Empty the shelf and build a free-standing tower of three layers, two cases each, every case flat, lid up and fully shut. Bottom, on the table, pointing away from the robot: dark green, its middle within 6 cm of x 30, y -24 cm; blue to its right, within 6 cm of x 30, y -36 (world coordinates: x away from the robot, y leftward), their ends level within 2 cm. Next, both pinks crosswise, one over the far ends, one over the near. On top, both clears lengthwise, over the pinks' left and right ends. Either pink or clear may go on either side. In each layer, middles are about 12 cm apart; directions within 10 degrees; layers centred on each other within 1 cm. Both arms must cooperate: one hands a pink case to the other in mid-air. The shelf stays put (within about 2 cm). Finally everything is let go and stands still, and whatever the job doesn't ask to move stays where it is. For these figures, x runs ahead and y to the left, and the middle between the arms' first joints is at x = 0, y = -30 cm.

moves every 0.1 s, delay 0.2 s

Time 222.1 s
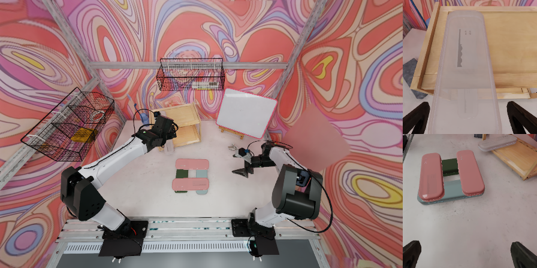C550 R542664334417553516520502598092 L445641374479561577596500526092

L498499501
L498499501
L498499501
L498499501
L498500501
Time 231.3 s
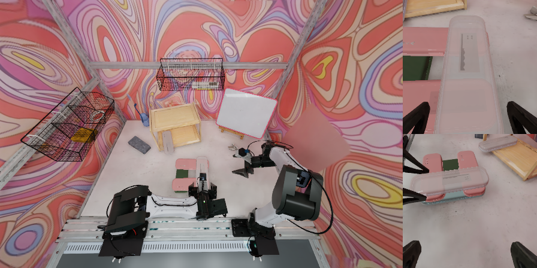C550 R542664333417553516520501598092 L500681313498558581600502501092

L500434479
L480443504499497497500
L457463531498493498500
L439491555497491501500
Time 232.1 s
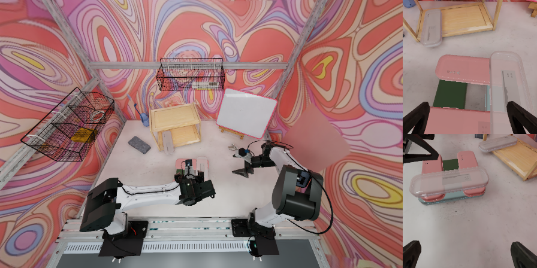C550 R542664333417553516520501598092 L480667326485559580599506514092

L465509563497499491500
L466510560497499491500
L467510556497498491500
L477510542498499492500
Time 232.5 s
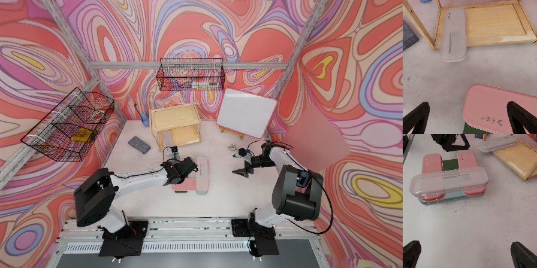C550 R542664333417553516520501598092 L458674348475563574596506527092

L484513529497500493500
L499511515497503494500
L507506507498504495500
L511503503499505495500
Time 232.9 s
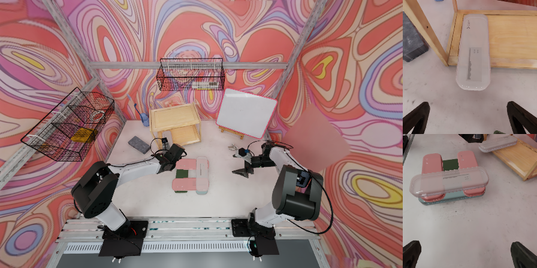C550 R542664333417553516520501598092 L447677359471565571594504534092

L510501503500504496500
L509501503500504496500
L509501502500504496500
L509501502499504496500
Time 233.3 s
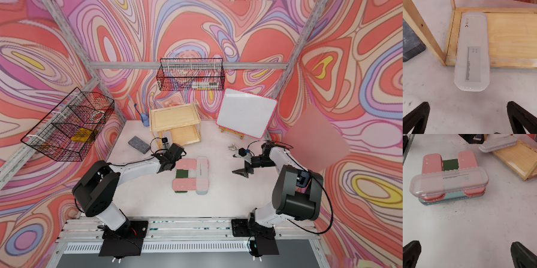C550 R542664333417553516520501598092 L448677360473565571594503533092

L508502502499504496500
L508502502499504496500
L508501502499503496500
L508501502500503496500
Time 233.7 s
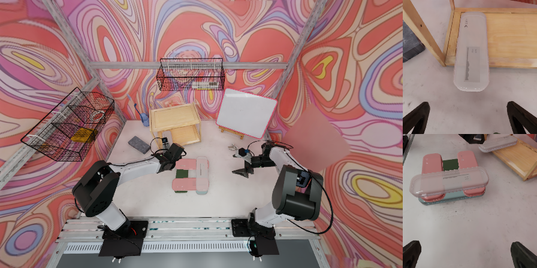C550 R542664333417553516520501598092 L448677360473566571594503533092

L508501502500503496500
L508501502500503496500
L508501502500503496500
L508501502500503496500
L507501501499503497500
L505501501499502498500
L503501500
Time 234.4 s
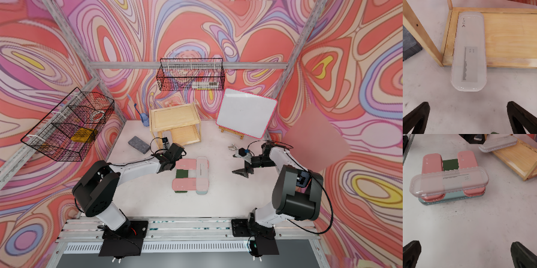C550 R542664333417553516520501598092 L449677360475566571595501532092

hold
hold
hold
L496507509500502500500
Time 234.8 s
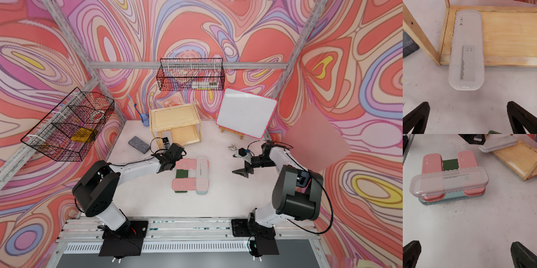C550 R542664333417553516520501598092 L449678360477567571595500531092

L492513518500503500500
L487520526500503500500
L487522529500503500500
L493519528501504500500
L497516526501504499500
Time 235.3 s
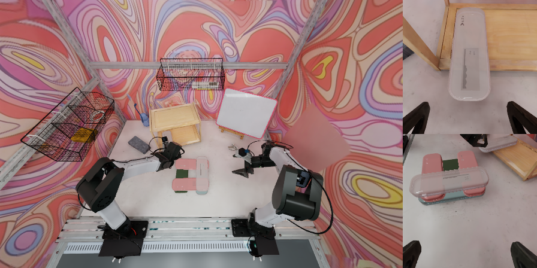C550 R542664333417553516520501598092 L446683365477567570595501530092

L500512524502503498500
L501508524503502498500
L503499521504502498500
L504494516504501498500
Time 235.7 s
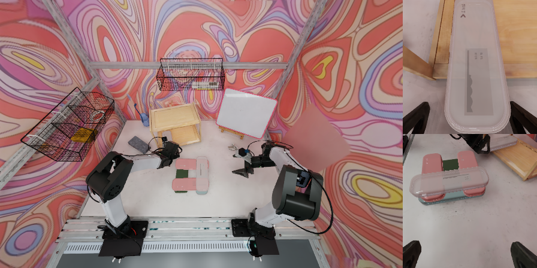C550 R542664333417553516520501598092 L442692371477569569596503528092

L505491511504501498500
L504491510503500498500
L503492508503500498500
L503493508503500498500
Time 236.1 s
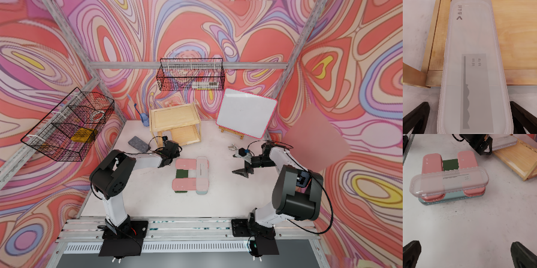C550 R542664333417553516520501598092 L443692373478568570596503527092

L502494507
L502494507
L502494506
L502495506
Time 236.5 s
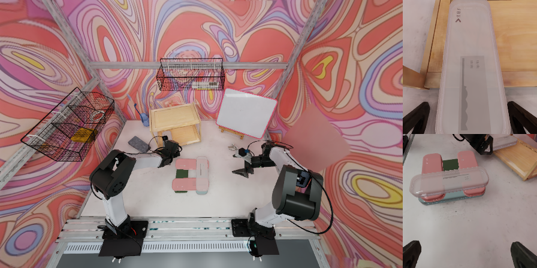C550 R542664333417553516520501598092 L443692373479568570596502527092

L502495506
L502495506
L502495506
L502495506
L502495506
L501496505
L500498502
hold
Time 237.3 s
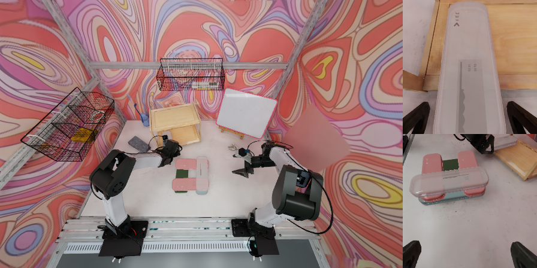C550 R542664333417553516520501598092 L444690375479567571596500527092

hold
L499500501500500500460
L499500501500500500460
L499500501500500500460
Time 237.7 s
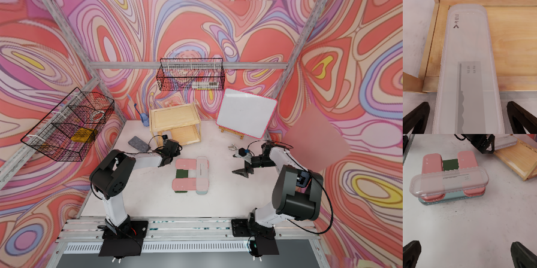C550 R542664333417553516520501598092 L444690375479567572596500527074

L499500500500500500460
L500500500500500500460
L500500500500500500460
hold
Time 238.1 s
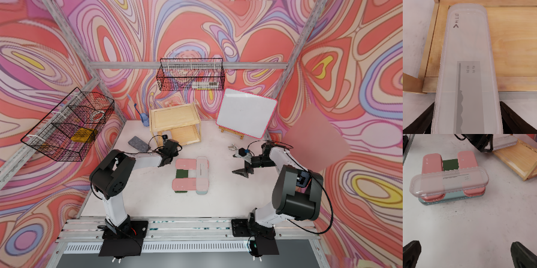C550 R542664333417553516520501598092 L444690375480567572596500527068

hold
L501489495
L502479489
L505462479
L507447470
L511438459
L510439451
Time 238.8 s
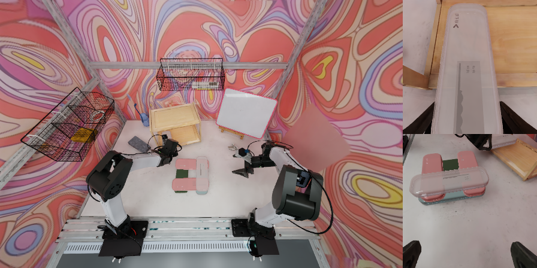C550 R542664333417553516520501598092 L445684371481568571597501526068

L509457436499496502490
L509473425499495503490
L509485418499495503490
L505494415499495504490
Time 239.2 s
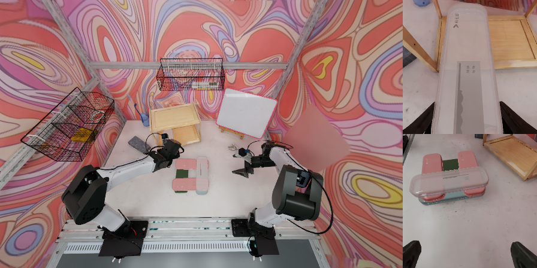C550 R542664333417553516520501598092 L453668358485567573597497522068

L506502419500500505490
L510507424501504506490
L513515433503509506490
L515520443504512505490
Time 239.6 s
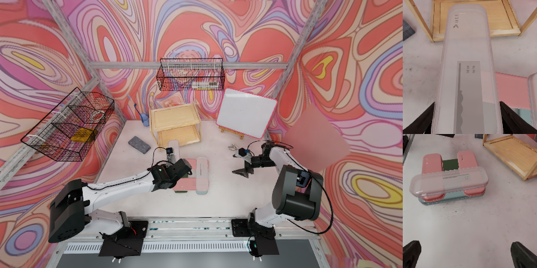C550 R542664333417553516520501598092 L465667329491568572599499513068

L505524464505507504490
L499526482505503503490
L494524497505498501490
L493520502505497501490
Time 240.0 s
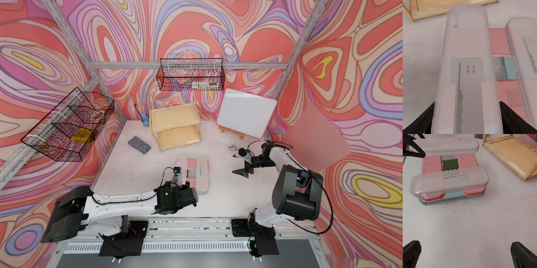C550 R542664333417553516520501598092 L471676312499569573600503498068

L495509503505497500490
L495502502505498500490
L493500500504498501490
L491500500503498502490
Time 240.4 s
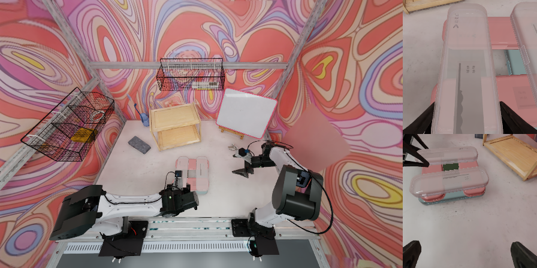C550 R542664333417553516520501598092 L471681313499567574600502499068

L490500500503498502490
L490500500503498503490
L490500500503499503490
L489500500503498503490
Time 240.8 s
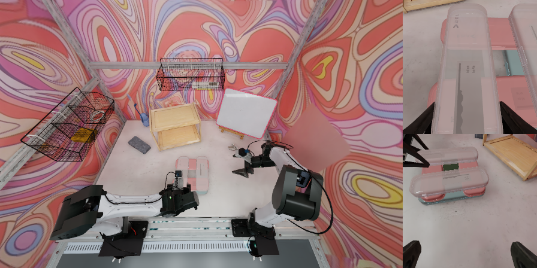C550 R542664333417553516520501598092 L472681313500567574600501500068

L489500500503498503490
L489500500503499503490
L489500500503499503490
L489500500503499503490
L490499499503499503490
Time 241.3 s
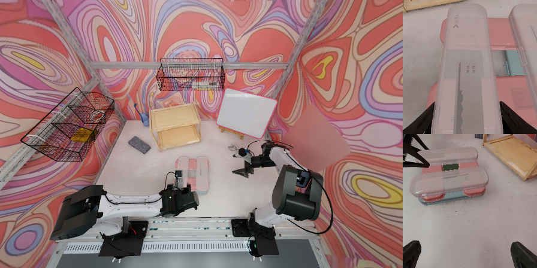C550 R542664333417553516520501598092 L472681313500567574600500500068

L490499499503499504490
L489499499502499504490
L489499500502498504490
L489499500502499504490
L490499499503499504490
L490499499503499503490
L490499499502499504490
L489499500502498504490
L489499499502499504490
L490499499503499504490
L490499499503499503490
L489499500503499504490
L489499500502498504490
L489499500502499504490
L489499499502499504490
L490499499503499504490
L490499499503499504490
L489499499502499504490
L489499500502498504490
L489499499502499504490
L490499499503499504490
L490499499503499503490
L490499499503499504490
L489499500502498504490
L489499500502498504490
L489499500502499504490
L490498499503499503490
L490499499503499503490
L490499499502499504490
L489499500502499504490
L489499499502499504490
L490499499502499504490
L490499499502499504490
L490499499502499504490
L490499499503499504490
L490499499503499504490
L490499499502499504490
L489499500502498504490
L489499500502499504490
L490499499503499504490
L490499499503499503490
L490499499502499504490
L489499500502498504490
L489499499502499504490
L490499499503499504490
L490499499503499503490
L490499500503499504490
L489499500502498504490
L489499500502498504490
L489499499502499504490
L490498499503499503490
L491498499503499503490
L490499499503499504490
L489499500502498504490
L489499500502498504490
L489499500502499504490
L490498499503499503490
L490499499503499503490
L490499499502499504490
L489499499502499504490
L489499499502499504490
L490499499502499504490
L489499499502499504490
L490499499503499504490
L490499499502499504490
L489499499502499504490
L489499500502499504490
L490499499503499504490
L490499499503499504490
L490499499502499504490
L489499500502498504490
L489499500502499504490
L490499499503499504490
L490499499503499503490
L490499499502499504490
L489499500502498504490
L489499499502499504490
L490499499502499504490
L490499499503499503490
L490499499503499503490
L490499499502499504490
L489499500502498504490
L489499500502499504490
L490498499503499504490
L490499499503499504490
L490499499502499504490
L489499500502498504490
L489499500502499504490
L490498499503499503490
L490499499503499503490
L490499499502499504490
L489499500502498504490
L489499499502499504526
L490499499503499504526
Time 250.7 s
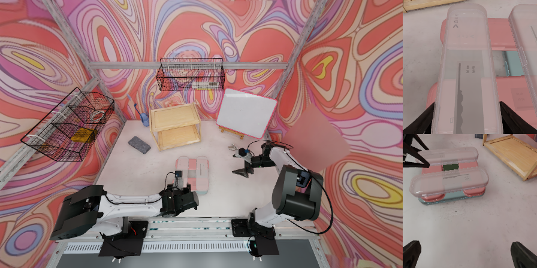C550 R542664333417553516520501598092 L472681313500567574600500500068

L490498499503499503523
L490499499502499504500
L489499500502499504500
L489499499502499504500
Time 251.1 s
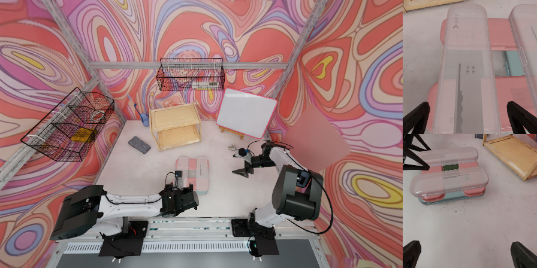C550 R542664333417553516520501598092 L472681313500567574600500500092

L489499499502499504500
L490499499502499504500
L490489496502499504500
L490480492502499504500
L490462488503498503500
L491447484503498502500
L483439484503498502500
L472438485503497504500
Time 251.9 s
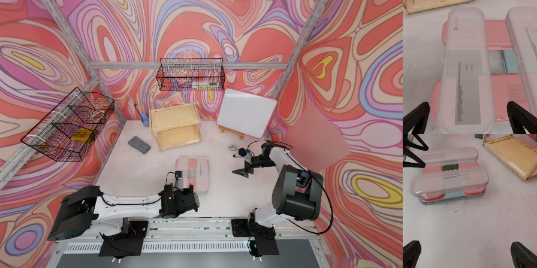C550 R542664333417553516520501598092 L473676311500567574600500499092

L455447491503497507500
L445453496503497508500
L447465499503498508500
L455472500503498508500
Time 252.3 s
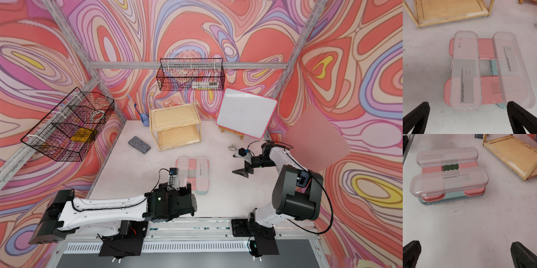C550 R542664333417553516520501598092 L469656307503567574600496499092

L469484501502498508500
L479491502502499508500
L484494502502500506500
L487494501503500505500
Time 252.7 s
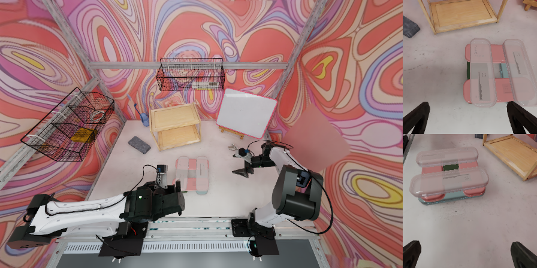C550 R542664333417553516520501598092 L461651306501567574600498501092

L488494501503500504500
L488494501503499504500
L488494501503499504500
L488494501503499504500
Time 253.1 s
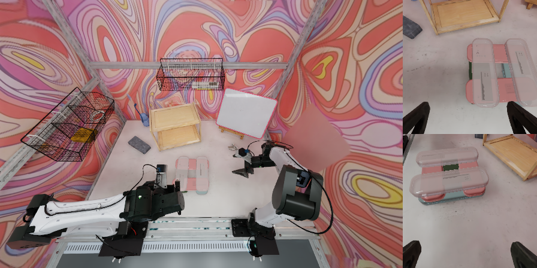C550 R542664333417553516520501598092 L460651306500567574600499500092

L489494501503499504500
L489494501503499503500
L491494501503500503500
L492494501502500502500
